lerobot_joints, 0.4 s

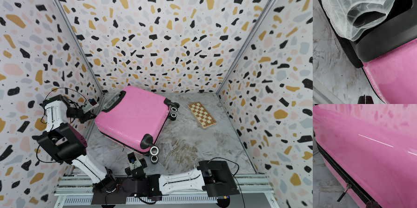R joints 93 116 73 14 68 26, 128 180 168, 91 38 -18, 39 -92 2, 0. L joints 37 111 104 -81 34 87, 357 451 184, 36 -46 -81, -78 -62 1, 0. Camera -58 62 802, 64 -2 -77, -1 -100 1
{"right_j1.pos": 93.1, "right_j2.pos": 116.4, "right_j3.pos": 73.1, "right_j4.pos": 14.4, "right_j5.pos": 67.9, "right_j6.pos": 25.9, "right_grip.pos": 0, "left_j1.pos": 36.6, "left_j2.pos": 111.3, "left_j3.pos": 103.9, "left_j4.pos": -81.1, "left_j5.pos": 34.4, "left_j6.pos": 87.2, "left_grip.pos": 0}

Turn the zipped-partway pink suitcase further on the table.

{"right_j1.pos": 93.1, "right_j2.pos": 116.4, "right_j3.pos": 73.1, "right_j4.pos": 14.4, "right_j5.pos": 67.9, "right_j6.pos": 25.9, "right_grip.pos": 0, "left_j1.pos": 36.5, "left_j2.pos": 111.4, "left_j3.pos": 104.4, "left_j4.pos": -81.9, "left_j5.pos": 34.4, "left_j6.pos": 87.3, "left_grip.pos": 0}
